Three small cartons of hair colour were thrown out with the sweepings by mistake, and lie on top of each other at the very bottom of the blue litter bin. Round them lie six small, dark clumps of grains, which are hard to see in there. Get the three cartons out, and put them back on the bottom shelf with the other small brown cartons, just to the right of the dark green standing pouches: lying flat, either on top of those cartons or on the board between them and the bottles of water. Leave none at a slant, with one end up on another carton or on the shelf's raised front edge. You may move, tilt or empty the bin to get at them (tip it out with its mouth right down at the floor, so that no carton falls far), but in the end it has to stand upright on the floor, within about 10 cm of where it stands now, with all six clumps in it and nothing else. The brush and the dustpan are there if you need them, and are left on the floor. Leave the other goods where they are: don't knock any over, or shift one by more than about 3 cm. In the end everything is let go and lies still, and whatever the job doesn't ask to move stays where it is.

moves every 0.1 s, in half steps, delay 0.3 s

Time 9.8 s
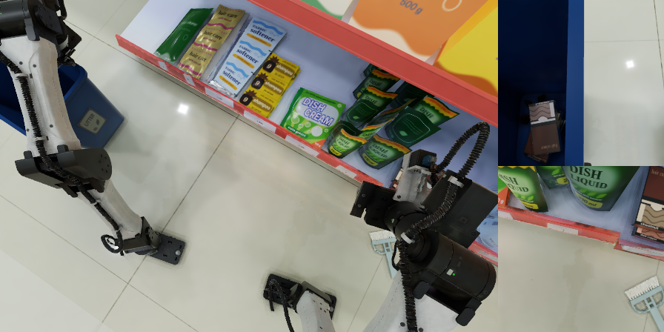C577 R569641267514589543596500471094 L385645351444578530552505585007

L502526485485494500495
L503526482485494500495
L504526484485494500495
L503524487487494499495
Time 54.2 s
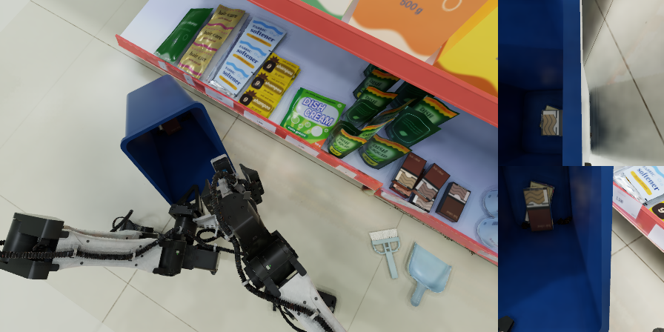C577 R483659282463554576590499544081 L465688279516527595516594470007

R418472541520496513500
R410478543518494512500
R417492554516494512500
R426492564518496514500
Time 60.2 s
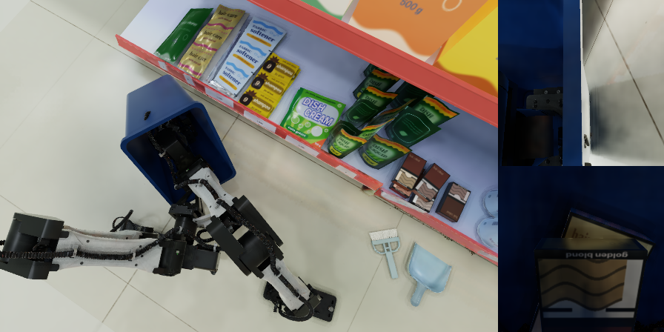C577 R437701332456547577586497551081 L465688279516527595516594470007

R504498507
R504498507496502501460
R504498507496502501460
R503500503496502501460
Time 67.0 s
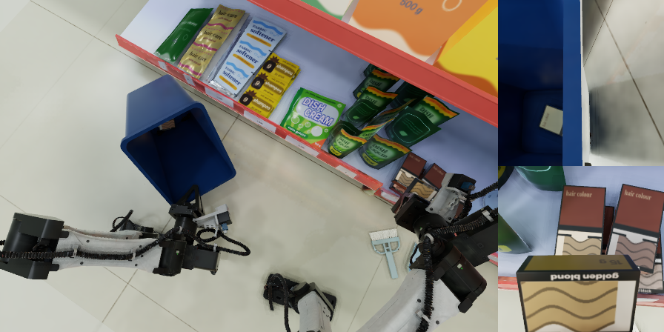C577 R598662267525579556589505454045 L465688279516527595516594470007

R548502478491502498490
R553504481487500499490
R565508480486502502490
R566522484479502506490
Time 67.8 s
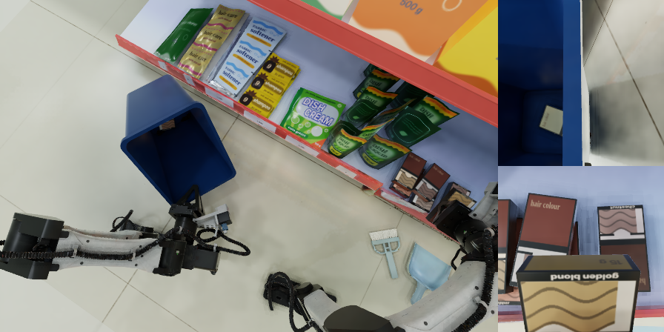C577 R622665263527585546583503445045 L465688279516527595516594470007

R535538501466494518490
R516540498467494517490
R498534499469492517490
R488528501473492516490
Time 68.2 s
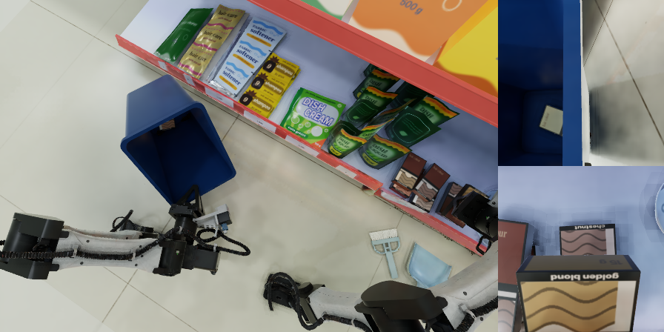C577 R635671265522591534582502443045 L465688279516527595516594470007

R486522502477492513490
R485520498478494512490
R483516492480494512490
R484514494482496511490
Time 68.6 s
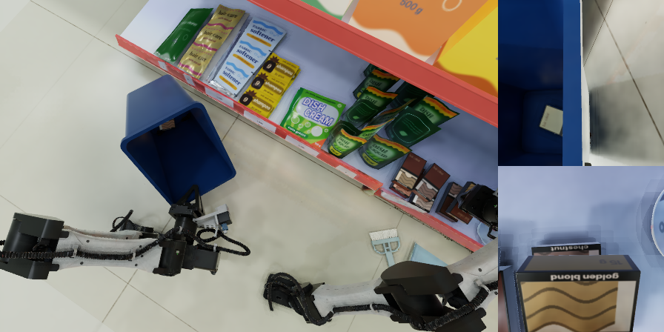C577 R639676268517595526583501444045 L465688279516527595516594470007

R482516495482496511490
R481516497482494511490
R479518498484494511490
R476514494486496510490
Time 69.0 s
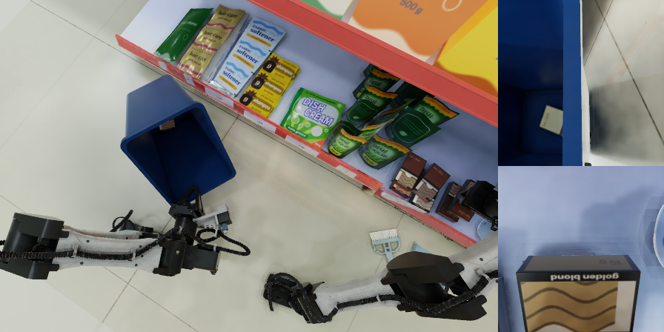C577 R641678269515596522583500444045 L465688279516527595516594470007

R476512488486496510490
R478510487488498510490
R480508487490498507490
R480510487490498507490
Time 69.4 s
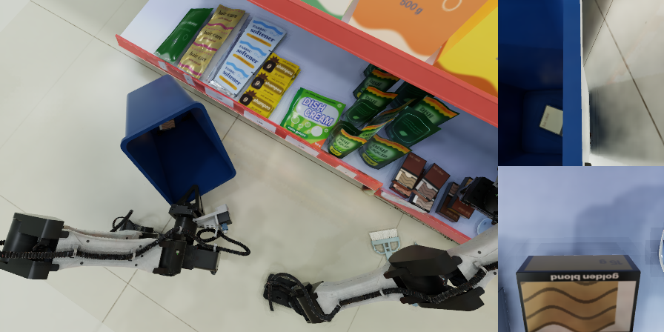C577 R641679271513597519583500445045 L465688279516527595516594470007

R480510487490498507490
R480510489491498507490
R483508492493498506490
R489506497
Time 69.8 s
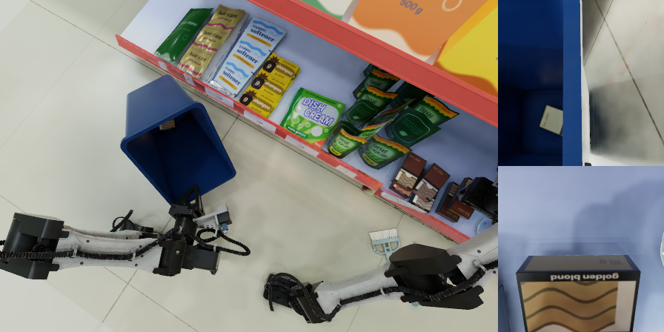C577 R640679270512598518583500445045 L465688279516527595516594470007

R493504498
R498502499
hold
hold
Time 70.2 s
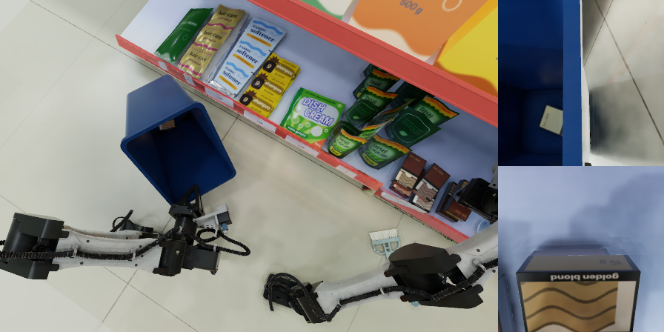C577 R638680269509598515584500445045 L465688279516527595516594470007

hold
R502506499
R502510499
R502510499502500499523
R505502503503500497523
R505496503503500497521
R509488504504500493500
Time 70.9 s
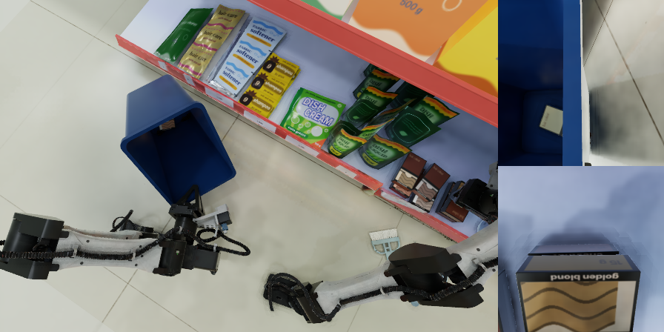C577 R637682268507599513584501445046 L465688279516527595516594470007

R511486503504500493500
R509486504504500493500
R505476496509500489500
R501466487513500488500
R479440475526500480507
R469410469538500471507
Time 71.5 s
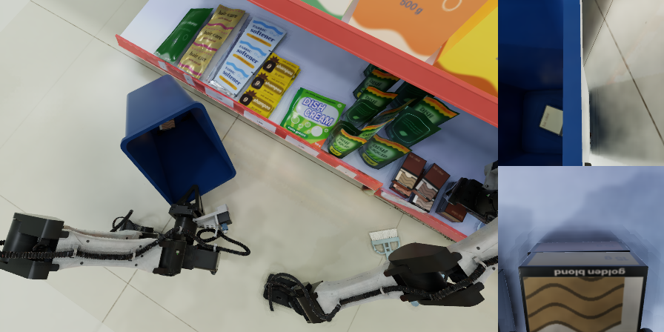C577 R637684268506599513584502445066 L465688279516527595516594470007

R450388468550500461510
R445376482558498455507
R444394501557494457506
R448412514550492463500
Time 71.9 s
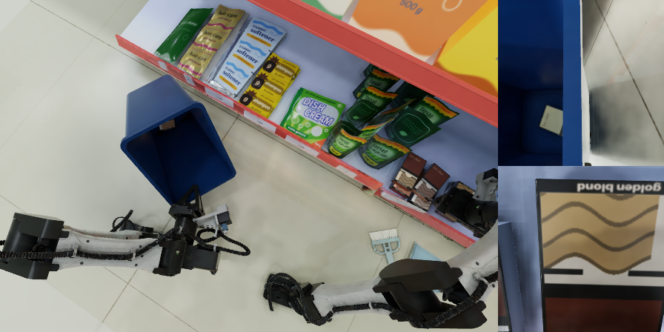C577 R627679260510598520583503444076 L465688279516527595516594470007

R460432519544492471500
R454446529536490480500
R444450538531488483500
R431452544529486486500
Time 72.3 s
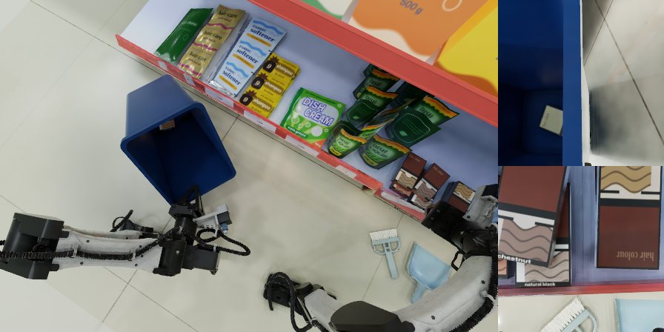C577 R615668257524589539584501446081 L465688279516527595516594470007

R449456541524490489500
R447458540523488492500
R445464542521488494500
R424468548522484496500
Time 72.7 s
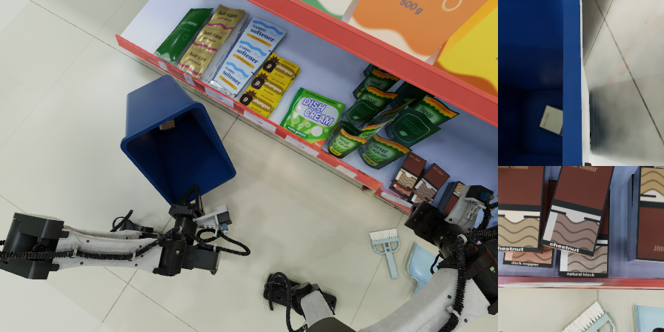C577 R604665260526584548588501452081 L465688279516527595516594470007

R436466540522488496500
R436462540522488496500
R434464539522486496500
R421466543522484496500
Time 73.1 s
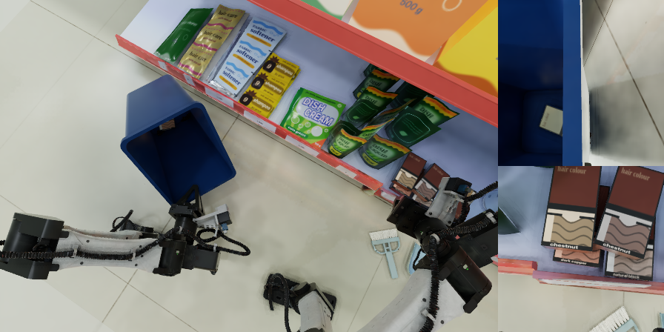C577 R594664265522582554591502459081 L465688279516527595516594470007

R435468537520488497500
R437466534522488498500
R437466534522488498500
R423468536522484498500
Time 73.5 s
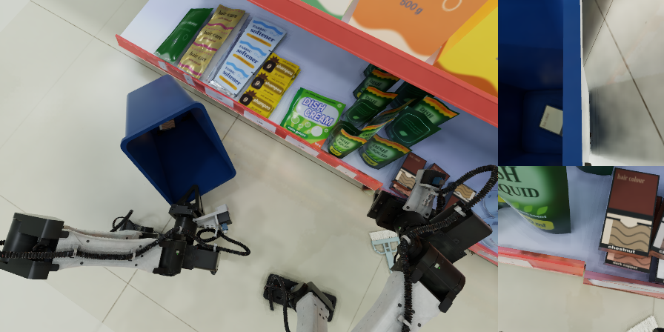C577 R582662270517579559595503468081 L465688279516527595516594470007

R438466530520488497500
R440466529522488496500
R437468528522488496500
R426470531522486498500
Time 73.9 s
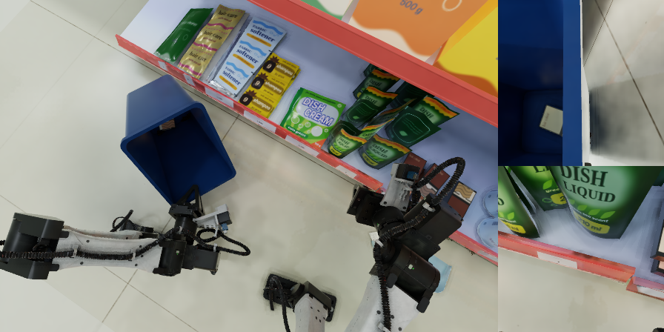C577 R570661273510576564597505478081 L465688279516527595516594470007

R443466526520490497500
R445466526522492498500
R439468527522490498500
R425470529522486498500
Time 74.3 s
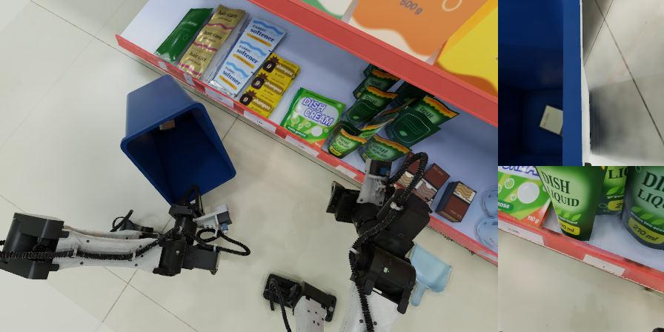C577 R557660276503573568599506489081 L465688279516527595516594470007

R443466526522492498500
R445464528525494499500
R439466527525492499500
R425464529525488499500
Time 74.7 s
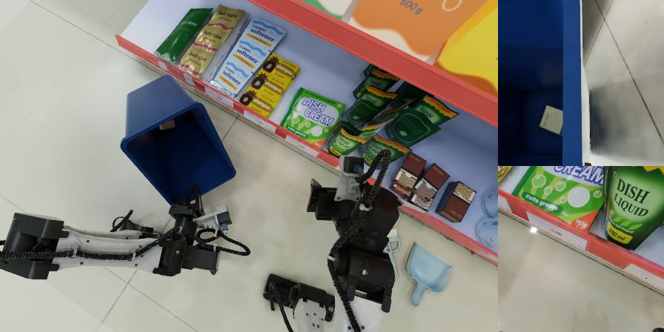C577 R544660279495571571600507501081 L465688279516527595516594470007

R443464526523492502500
R445462526525494501500
R439464527526494503500
R420464526526490503500
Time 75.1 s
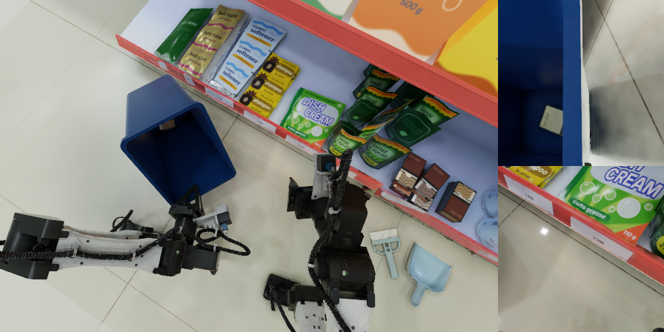C577 R532660281487568572599506512081 L465688279516527595516594470007

R439462525526494503500
R443462526524496506500
R437466528524496506500
R420468526522490506500
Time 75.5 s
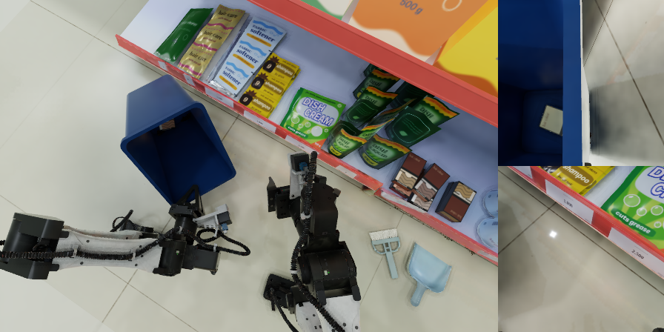C577 R520659282481565574597504522081 L465688279516527595516594470007

R435474526521494507500
R437474526521496507500
R432472523521496507500
R417472521521492507500
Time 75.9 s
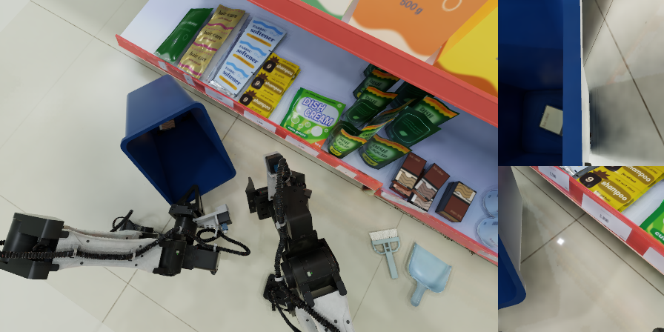C577 R508659282474561575595503531081 L465688279516527595516594470007

R434472523519496509500
R433468521519498509500
R428466518520496511500
R413466514520494511500
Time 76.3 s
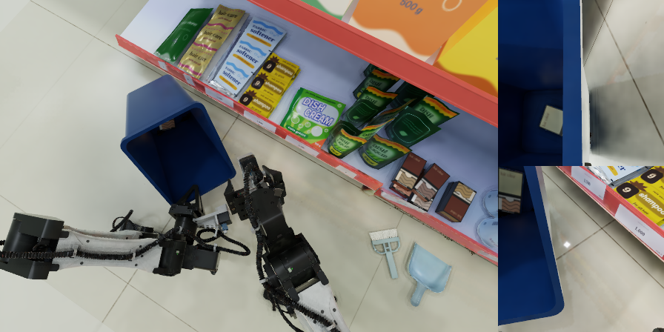C577 R496660282468559574592501539081 L465688279516527595516594470007

R430462517520496511500
R429458520520498513500
R422454519523498514500
R405452518523494516500
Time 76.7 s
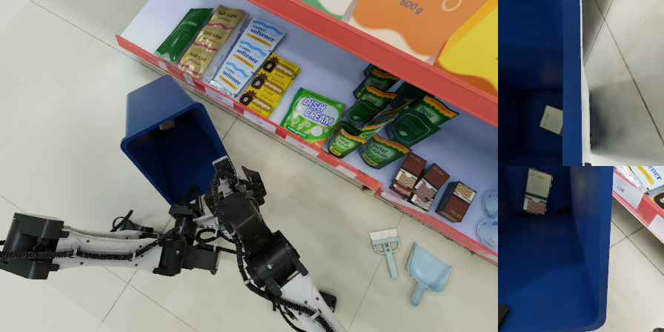C577 R484662281464558573589498546081 L465688279516527595516594470007

R427446520522498519500
R435450541520502521500
R435458557519506524500
R428468563517504522500
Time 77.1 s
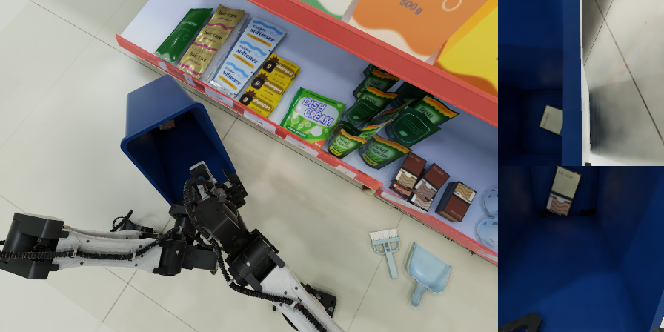C577 R473665280460557572586495552081 L465688279516527595516594470007

R430480569515506523500
R436478576515506525500
R439482581515508525500
R451478570515506523500
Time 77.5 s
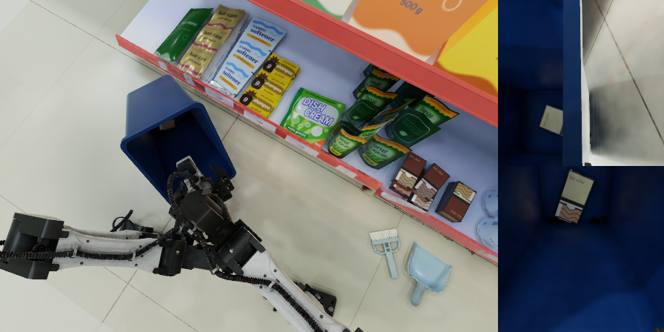C577 R466670286460556572586496551081 L465688279516527595516594470007

R453486571513506523500
R453480579513506525500
R445490588511506526500
R452484575511506524500
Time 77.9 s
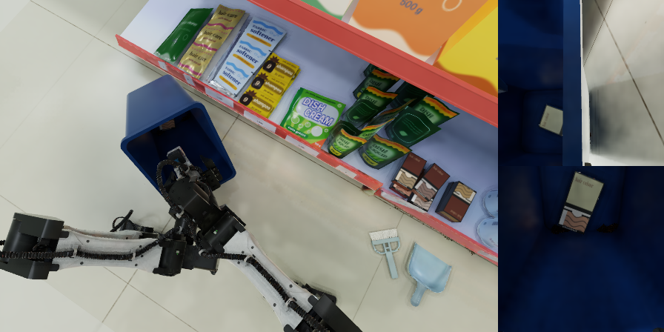C577 R459676293460555573587497550081 L465688279516527595516594470007

R450482576511504526500
R447482579511504526500
R442490589511504526500
R452490575511504524500
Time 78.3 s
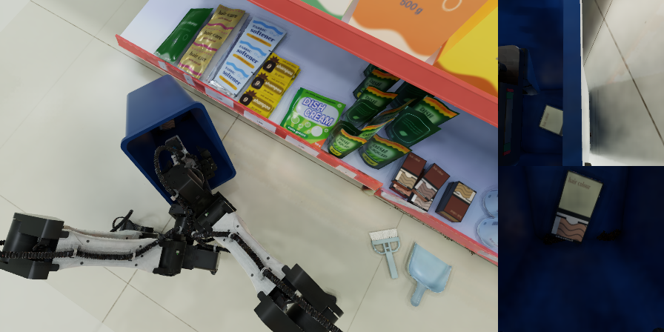C577 R455684302461555574588499547081 L465688279516527595516594470007

R455490569510504522500
R456484566510504522500
R455480569513504523500
R461482563510504522500
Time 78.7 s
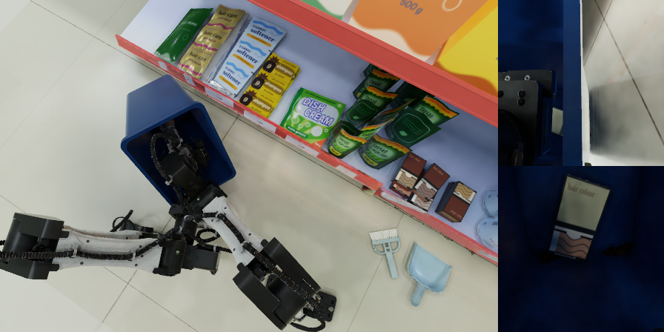C577 R450690311461555574589502546081 L465688279516527595516594470007

R469482554510504520500
R472476549509504518500
R473472545509502518500
R474472542509502518500
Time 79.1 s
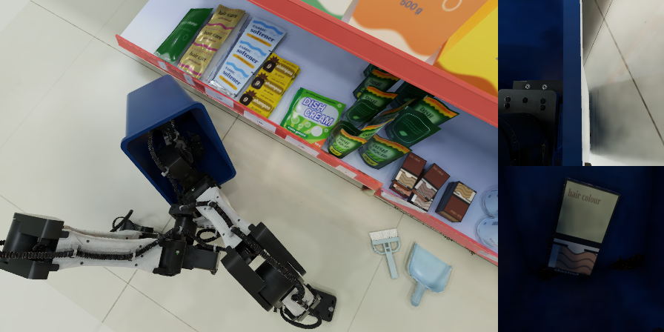C577 R446694317460553575589504545081 L465688279516527595516594470007

R476476542509502518500
R478478539509502516500
R478478539509502516500
R478474539509502516500
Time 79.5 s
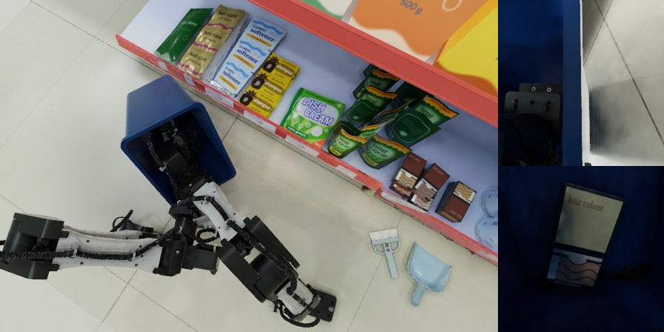C577 R444695319460553575589505544081 L465688279516527595516594470007

R480470534511502516500
R484470531511502516500
R485468529509502516500
R485470529509502516500
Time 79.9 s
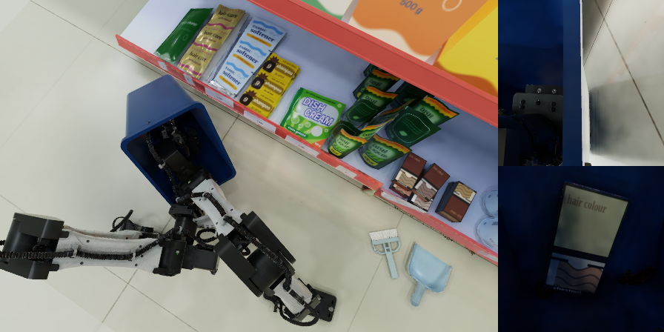C577 R443697321460553575589505544081 L465688279516527595516594470007

R487470527509502516500
R487470527508502514500
R488472524508502512500
R490478515507502509500
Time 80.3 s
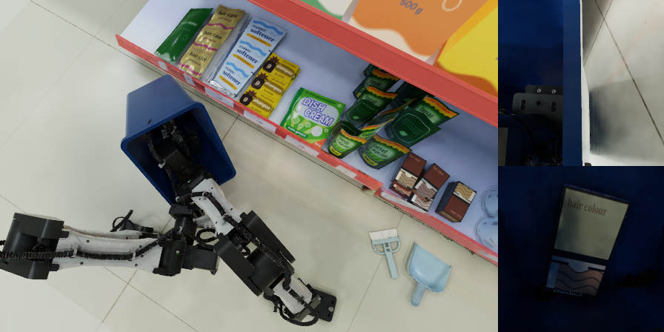C577 R442696322459552575589506544081 L465688279516527595516594470007

R493488506504500505500
hold
R499504498
R499506498
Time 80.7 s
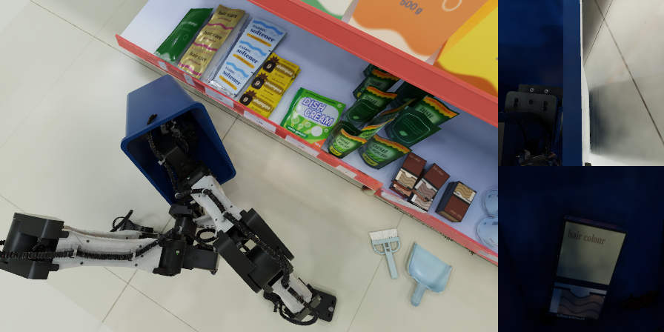C577 R441692325457547577589510544081 L465688279516527595516594470007

R501506498
R501504498
hold
hold
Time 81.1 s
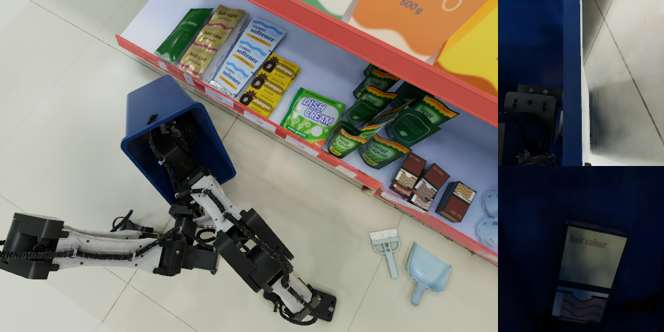C577 R441692325457547577589510544081 L465688279516527595516594470007

R491520521
R481536543
R482534540
R482538540
R476534542
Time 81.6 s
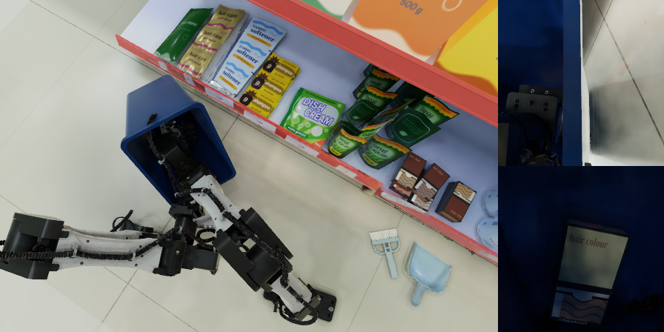C577 R439694328457546577589510543081 L465688279516527595516594470007

R473524545
R480528533
R491522513
R497514503
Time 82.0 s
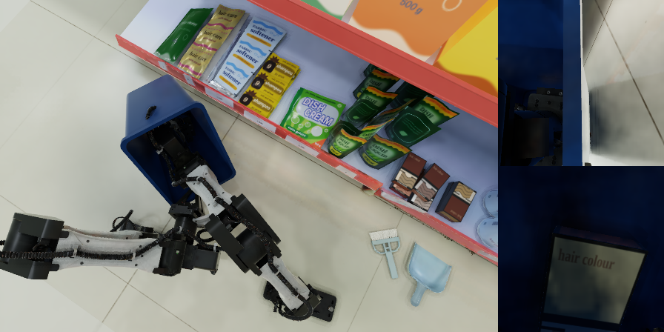C577 R436700336457545578590511543081 L465688279515527595516594470007

R499510498
R499508496
R499508496496498495460
R499510496496498495460
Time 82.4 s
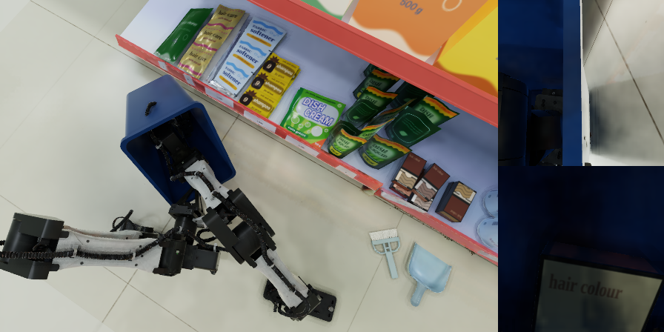C577 R435702338457545578590511543081 L465688279515527595516594470007

R501512496496500495460
R501512496497500497460
R501512496497500497460
R501510496499500496460
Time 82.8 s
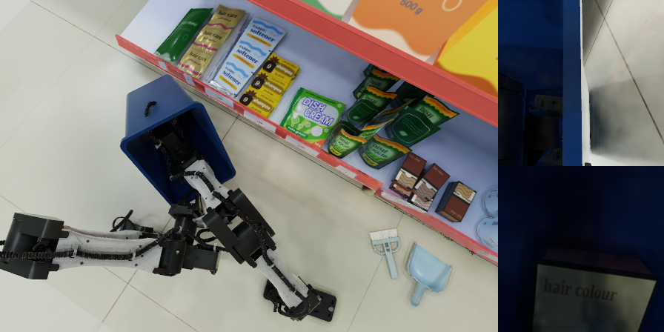C577 R434702338457545578589511543049 L465688279515527595516594470007

R505502488500496494490
R511492480501494489490
R523474463504492484490
R533454441507488481490
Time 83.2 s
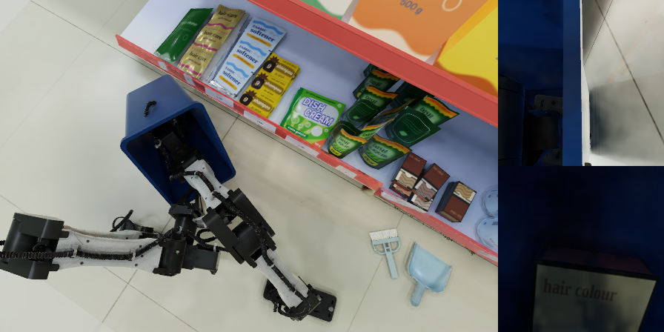C577 R434702338457545578590511543049 L465688279515527595516594470007

R539448439507490481490
R543436436506492486490
R538426434506494492490
R539414425507496494490
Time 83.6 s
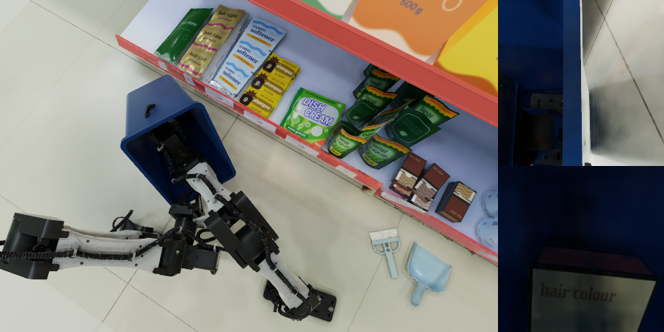C577 R438700333457547577588504547048 L465688279515527595516594470007

R527422441508496498490
R526416443509498502490
R532412441509500504490
R541404431509502504490
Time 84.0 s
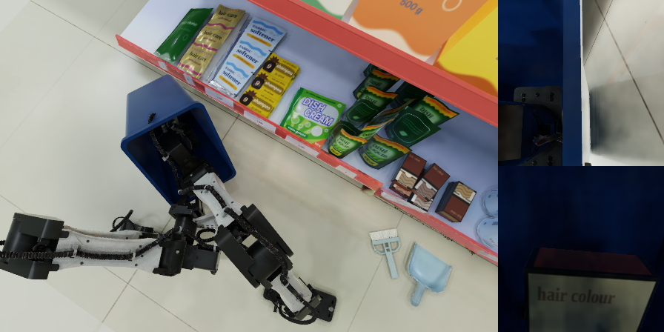C577 R443695323457551575587499550047 L465688279516527595516594470007

R533404445510502506490
R533400445512502507490
R540408441510504506490
R549416428507504504490
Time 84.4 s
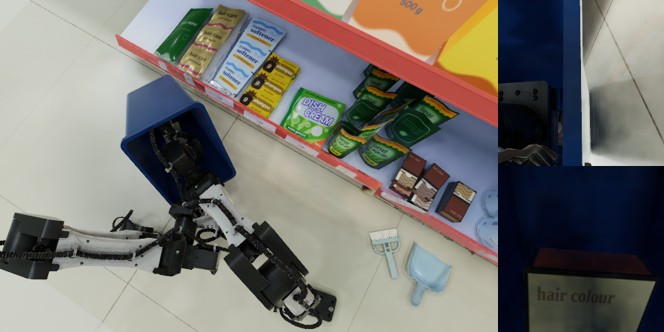C577 R447688315456551574586499552047 L465688279516527595516594470007

R538422444507504504490
R538420444510506506490
R544424440507506504490
R553426427505506503490
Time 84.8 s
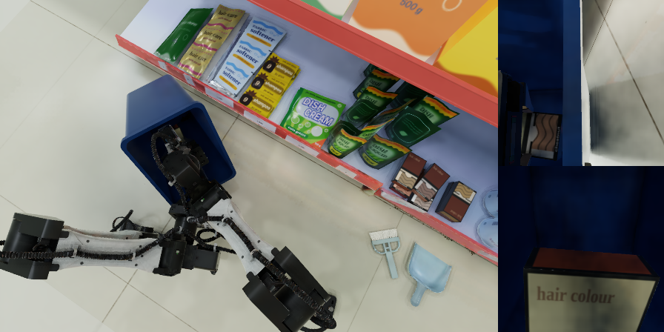C577 R452679307455550574585498553047 L465688279516527595516594470007

R544430440505506505490
R546428442506508507490
R549436439504508505490
R559438428504508505490
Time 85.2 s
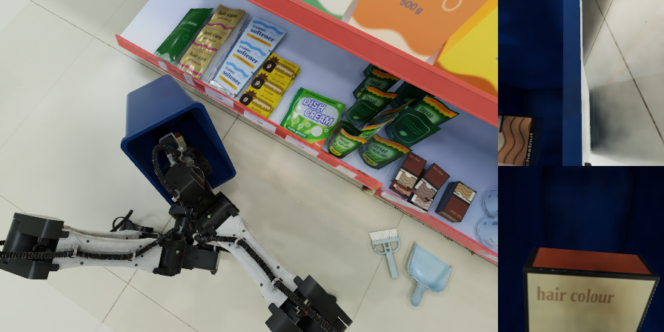C577 R456670298455549574585497553047 L465688279516527595516594470007

R549446443504508505490
R564450453504512505490
R578460460499514504490
R587466461499516504490
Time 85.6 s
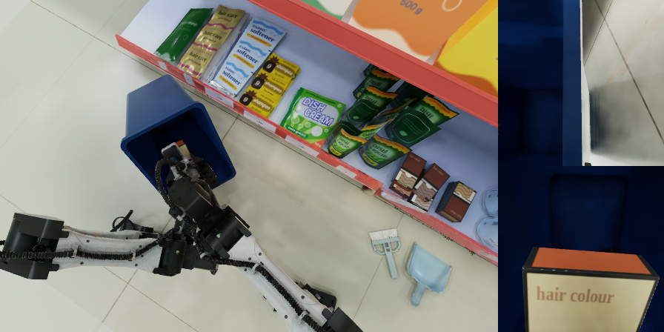C577 R461662290454548575584497553047 L465688279516527595516594470007

R596468473498518507490
R607478489498522507490
R613492496495522505490
R585498491495516505490
